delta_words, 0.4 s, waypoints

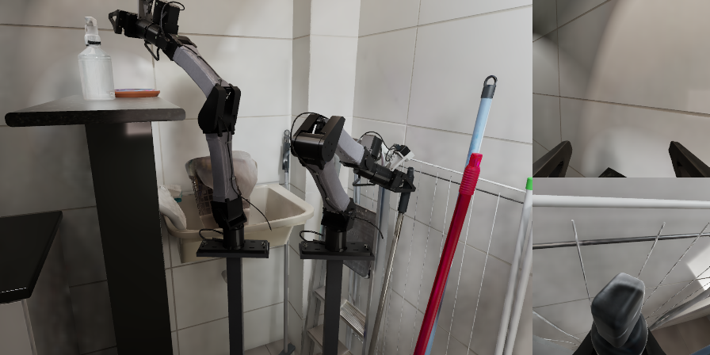R 463 327 1087, 91 40 9, 14 -9 -99, 28. L -444 -194 1198, -76 -37 53, 57 1 82, 91. Camera 476, 0 26 97, 100 0 0

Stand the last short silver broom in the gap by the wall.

R left 29 up 7 near 23 close 28 L right 0 tipaway 0 open 1
